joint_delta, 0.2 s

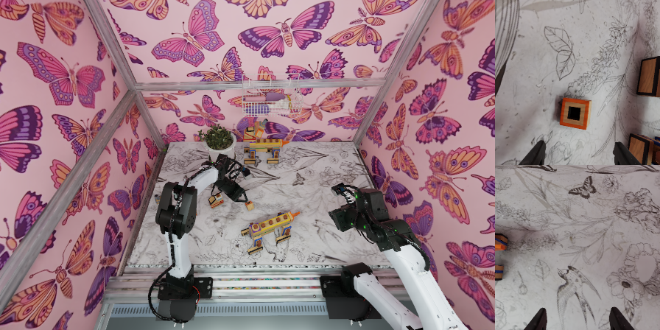R joints 11 42 51 -58 -1 -12, 212 -261 203, 61 14 -78, 35 -93 11, 49. L joints -18 115 83 -50 36 30, 352 90 70, -7 -60 -80, -75 -50 44, 52. Camera -121 59 908, 62 1 -79, -1 -100 -2

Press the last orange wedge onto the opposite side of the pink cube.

R494488501500514504501 L499498502508518489501
